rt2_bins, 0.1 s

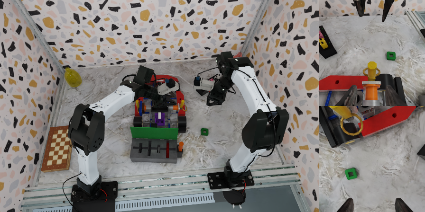R 322 -246 183, 9 23 -97, 91 -41 -1, 53. L 337 -79 179, -8 -87 -48, -100 8 2, 37. Camera -157 17 910, 54 -3 -84, -8 -100 -2

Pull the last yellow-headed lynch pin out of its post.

0 128 128 128 128 128 128 106 128 126 128 128 128 128 152
